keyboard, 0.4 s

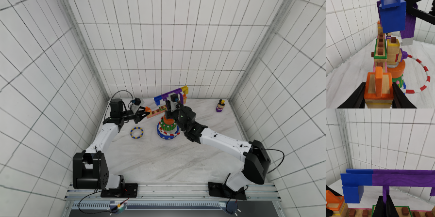R 25 543 510, -45 2 89, 89 -3 45, 4. L -95 616 502, 85 26 47, 47 3 -88, 31. Camera 893, 0 76 65, 100 0 0

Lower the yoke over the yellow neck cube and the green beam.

R> a18 f21 w3 i2 q1 j1 x4 L> x31
